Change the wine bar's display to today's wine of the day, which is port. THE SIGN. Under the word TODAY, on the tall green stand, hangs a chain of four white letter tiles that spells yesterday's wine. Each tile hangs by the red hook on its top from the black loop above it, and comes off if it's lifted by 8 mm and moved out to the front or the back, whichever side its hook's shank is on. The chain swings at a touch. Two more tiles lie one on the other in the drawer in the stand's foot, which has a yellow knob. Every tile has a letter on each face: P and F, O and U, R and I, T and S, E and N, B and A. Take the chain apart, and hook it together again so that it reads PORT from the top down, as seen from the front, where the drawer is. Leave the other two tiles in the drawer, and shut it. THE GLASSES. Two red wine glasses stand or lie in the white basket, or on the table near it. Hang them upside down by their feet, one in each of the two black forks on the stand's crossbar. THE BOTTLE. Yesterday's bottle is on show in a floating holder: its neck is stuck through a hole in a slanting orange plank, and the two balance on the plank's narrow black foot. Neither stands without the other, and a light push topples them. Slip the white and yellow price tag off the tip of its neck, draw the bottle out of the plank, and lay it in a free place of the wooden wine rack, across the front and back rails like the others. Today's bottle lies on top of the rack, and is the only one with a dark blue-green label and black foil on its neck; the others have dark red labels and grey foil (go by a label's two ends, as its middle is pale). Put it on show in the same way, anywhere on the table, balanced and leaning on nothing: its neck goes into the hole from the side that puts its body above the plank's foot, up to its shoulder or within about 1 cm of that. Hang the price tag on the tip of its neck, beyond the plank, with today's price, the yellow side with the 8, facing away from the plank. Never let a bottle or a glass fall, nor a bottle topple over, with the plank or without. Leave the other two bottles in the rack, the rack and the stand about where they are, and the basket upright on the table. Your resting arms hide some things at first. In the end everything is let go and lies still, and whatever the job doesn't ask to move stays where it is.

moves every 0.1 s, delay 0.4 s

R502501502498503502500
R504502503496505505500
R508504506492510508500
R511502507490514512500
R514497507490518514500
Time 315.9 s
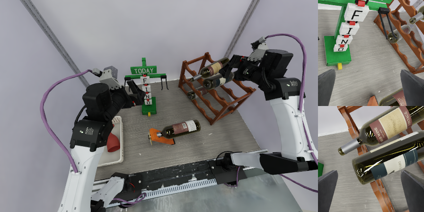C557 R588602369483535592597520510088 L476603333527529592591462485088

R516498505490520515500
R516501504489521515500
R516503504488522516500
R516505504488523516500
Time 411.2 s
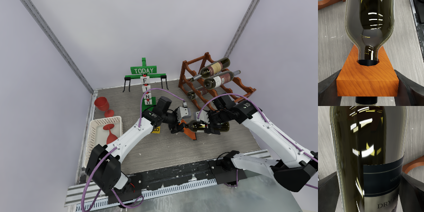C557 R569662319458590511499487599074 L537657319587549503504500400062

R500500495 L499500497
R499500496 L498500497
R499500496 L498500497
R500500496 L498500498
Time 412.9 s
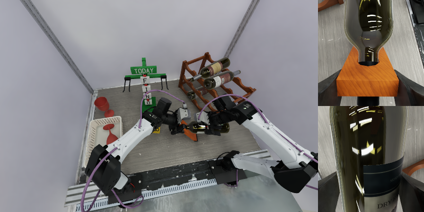C557 R569663318457590509498490599074 L538658317588547501501500400062

R501501502
R502503503
R502504503
R502504503
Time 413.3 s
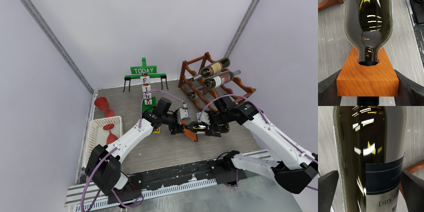C557 R569662317455589509497488599087 L538658317588547501501500400062

R502503503
R502503503
R502501503
R501501502
hold
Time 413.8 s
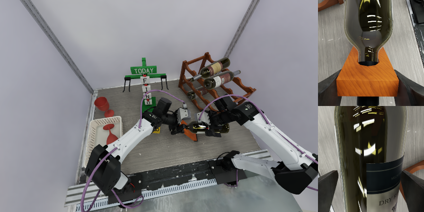C557 R569662317455589509497489599087 L538658317588547501501500400062

hold
hold
hold
hold
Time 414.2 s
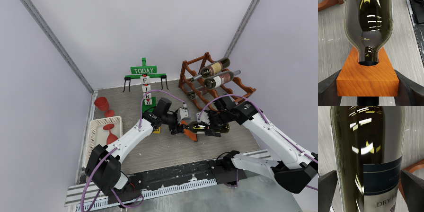C557 R569662318456589510498488599087 L538658317588547501501501400062

R500500499500499500481
R500500499500499500481
R500500499500499500485
R500500501500500500495
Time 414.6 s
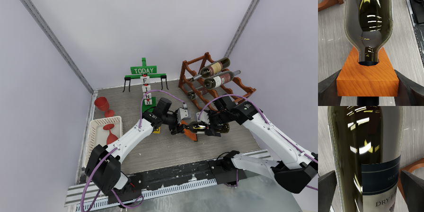C557 R569662318456589510499488599087 L538658317588547501501501400062

R500500501500500500495
R500500500500499500495
R500500500500499500505
hold
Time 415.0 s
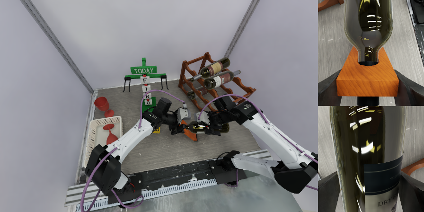C557 R569662318457590510499489599074 L538658317588547501501501400062

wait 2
L500500501500500500528
L500500501500500500528
L500500501500500500525
L499504499
L499507498497500502500
L499507498497500502500
L499507498497500502500
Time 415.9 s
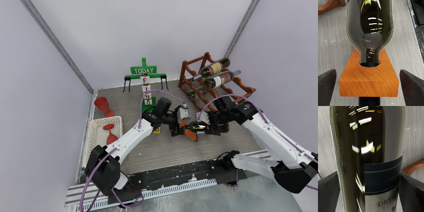C557 R569663318457590509499489599074 L538656318589546503501503400088

L499507498497500502500
L499506498497500502500
L499506499
L500505499
L489499500
L479493501
L469486501
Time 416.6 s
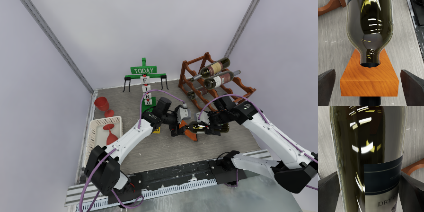C557 R569663318457590509498489599074 L538657317588547502501502400088

L463478500500500499500
L467473497497497498492
L472473495494494497492
L478480495489490497494
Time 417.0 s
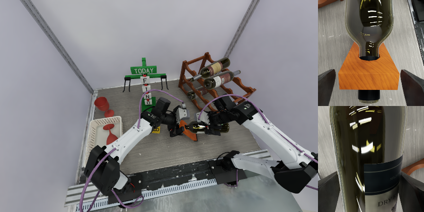C557 R569663318457590509498489599074 L532659319586550503504499400088

L481487497484486498500
L484491499481482499500
L485493500480480499500
L485494502481478500500
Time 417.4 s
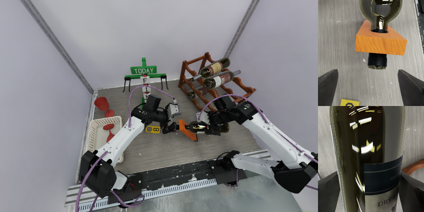C557 R569663318457590509498489599074 L524654320586551508511496401081

L485495504481476500500
L485497505481475501500
L485499505481475501500
L485501504481475501500
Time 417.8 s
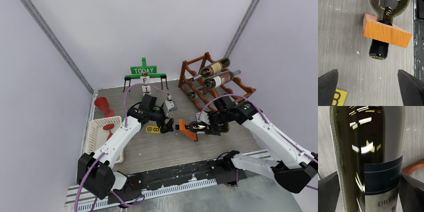C557 R569663318457590509498489599074 L520654321584553512527479406081

L485501505481475501500
L486502504481474500500
L486502504481474500500
L486503505482474500500
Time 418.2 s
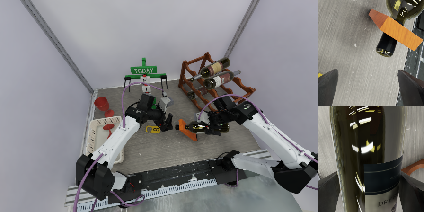C557 R569663318457590509498489599074 L516655322579558520546465419081

L486504504482474501500
L486505504482474501500
L486506504481473501500
L486506505481473501500
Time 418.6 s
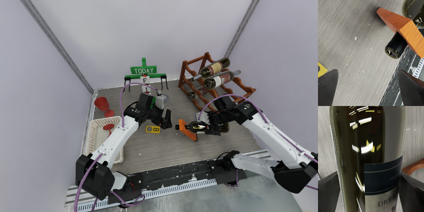C557 R569663318457590509498489599074 L513657324573563526563453438081

L486507506481473501500
L486507507482473501500
L487508508482473501500
L488509509482473501500
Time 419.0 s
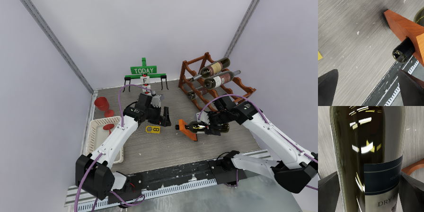C557 R569663318457590509498489599074 L510659324566569531575446462081

L488510509482472501500
L488510508482472501500
L487510508482472501500
L487509508482472501500
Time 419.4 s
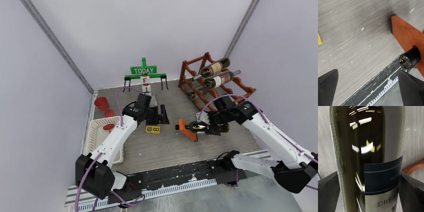C557 R569663318457590509498489599074 L507661325557575533581443489081

L487510508482472501500
L487511507482472502500
L487512506482472502500
L487512505482472502500
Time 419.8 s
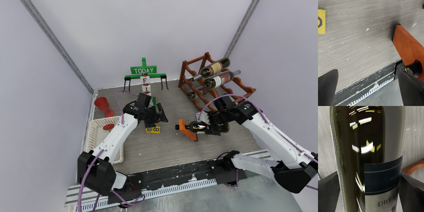C557 R569663318457590509498489599074 L504664326549581532581444517081

L487512505483472502500
L486512504483472503500
L487512504482472503500
L486512504482472503500
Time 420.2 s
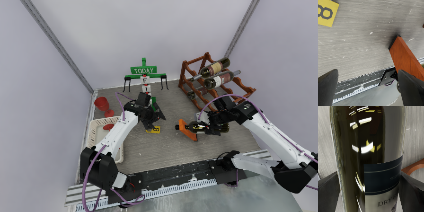C557 R569663318457590509498489599074 L502667327541587529575450544081

L486513503482472503500
L485514502482472503500
L486515501482472504500
L486516501482471504500
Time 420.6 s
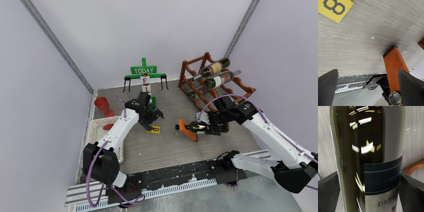C557 R569663318457590509498489599074 L500670328533591523563460567081

L486516501482471504500
L485518500481471504500
L485520500481472504500
L486523499483474504500
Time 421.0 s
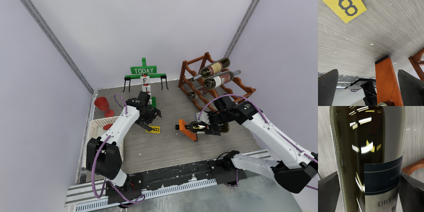C557 R569663318457590509498489599074 L497673329527595516546473585081

L487526498484476504500
L489526497488482504500
L490527496491487504500
L491528494492491504500
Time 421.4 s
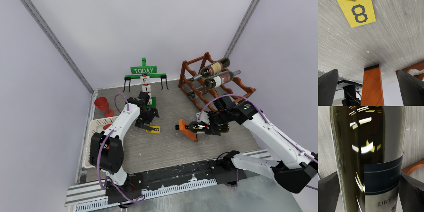C557 R569663318457590509498489599074 L495678330523597507525487596081

L492527494493493503500
L492524495495494503500
L493522495496495503500
L493521495496496503500
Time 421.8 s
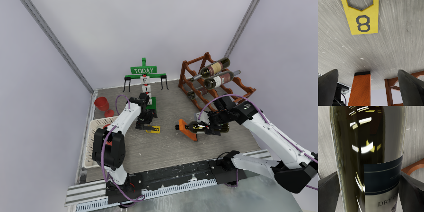C557 R569663318457590509498489599074 L494683330521598503513494599081

L493520495496496503500
L493521495496497503500
L493520494496497503500
L493517494496497503500
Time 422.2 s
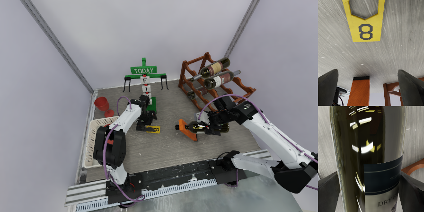C557 R569663318457590509498489599074 L494686330521598502511496599081

L493514494496497503500
L492513493496497503500
L492513492495497503500
L492513492495497503500
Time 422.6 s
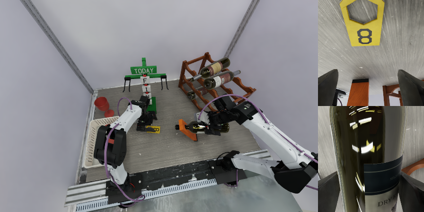C557 R569663318457590509498489599074 L494689330521598502511495599081

L493511493496497502500
L495507495497498502500
L497503498
hold
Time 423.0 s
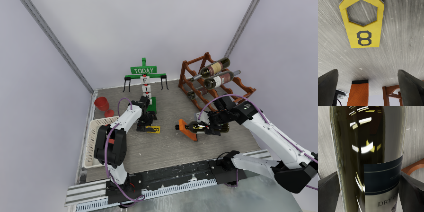C557 R569663318457590509498489599074 L493690330520598501510497599081

hold
L501498501
L501498501
L501498502
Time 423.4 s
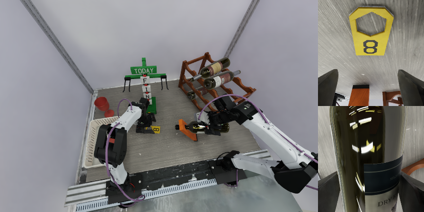C557 R569663318457590509498489599074 L492692329518598499508499600081

L501498502
L501498502
L501498502
L501498502
L501498502
L501498502
L501498502
L501498501
L501498501
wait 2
L505508501
L509516501
L509517500
L507521498
L505522495
L503523492
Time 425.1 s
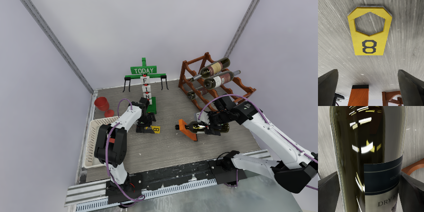C557 R569663318457590509498489599074 L492692330518598500508499600081

L503524491497499501500
L503520491497500501500
L503518491
L502518491
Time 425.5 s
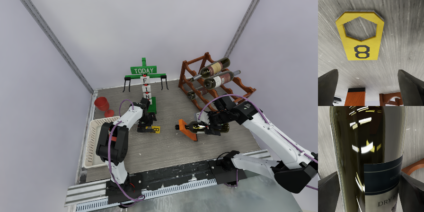C557 R569663318457590509498489599074 L493696332519598502507497600081

L501519489
L501519489497500501500
L501516489497500501500
L501512490497500501500
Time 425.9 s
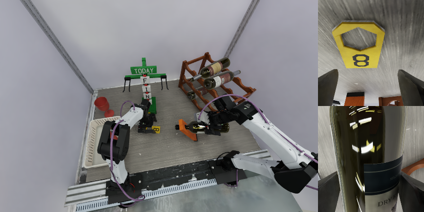C557 R569663318457590509498489599074 L493699332519598502507497600081

L501510489497500501500
L501510489497501501500
L501510488497501501500
L501510488497501501500
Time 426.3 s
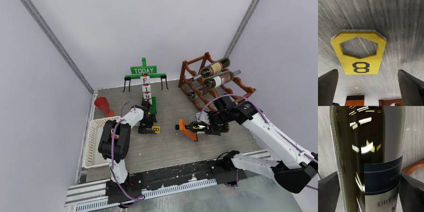C557 R569663318457590509498489599074 L493702332519598502506497600081

L501508489497501501500
L501505494
L500502498
hold
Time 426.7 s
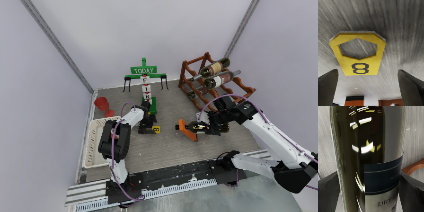C557 R569663318457590509498489599074 L493703331519598501507498600081

hold
hold
L499500499499499500464
L499500499499499500464
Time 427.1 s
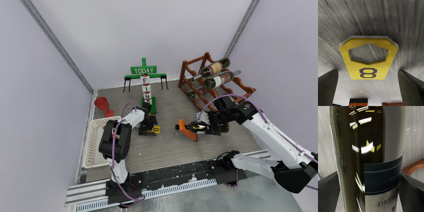C557 R569663318457590509498489599074 L494704329518598500507499600081

L499501499499500501473
L499500500500500501494
L499500500500500501494
L499500500500500501494
L499500500500500501504
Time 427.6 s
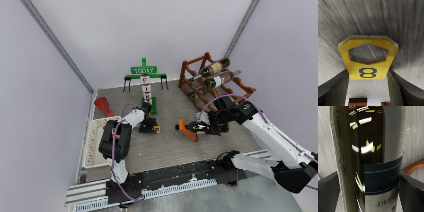C557 R569663318457590509498489599074 L494704330519598500507499600051

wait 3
L499488500
L499476499
L499466500501502500500
L501457501503504498500
L504454505509510494500
L505453506513515491500
L507458507516521489500
L508463507517524487500
